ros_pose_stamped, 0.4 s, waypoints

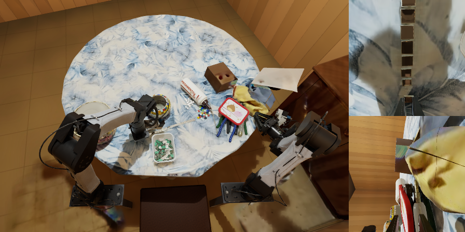R 337 -405 51, 84 53 -11, -3 -16 -99, 25. L 250 145 22, -2 2 -100, -94 -34 1, 9. Camera -88 17 867, 46 -3 -89, -2 -100 2
right_pose: {position: {x: 0.3372, y: -0.4054, z: 0.0505}, orientation: {x: -0.672, y: 0.319, z: -0.357, w: 0.565}}
right_gripper: {position: 0.0247}
left_pose: {position: {x: 0.2504, y: 0.1446, z: 0.0215}, orientation: {x: -0.819, y: 0.573, z: 0.013, w: 0.004}}
left_gripper: {position: 0.0095}

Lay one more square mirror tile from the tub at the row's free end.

right_pose: {position: {x: 0.3404, y: -0.3957, z: 0.0495}, orientation: {x: -0.677, y: 0.310, z: -0.353, w: 0.566}}
right_gripper: {position: 0.0237}
left_pose: {position: {x: 0.2532, y: 0.1425, z: 0.0188}, orientation: {x: -0.820, y: 0.573, z: 0.008, w: 0.004}}
left_gripper: {position: 0.0060}
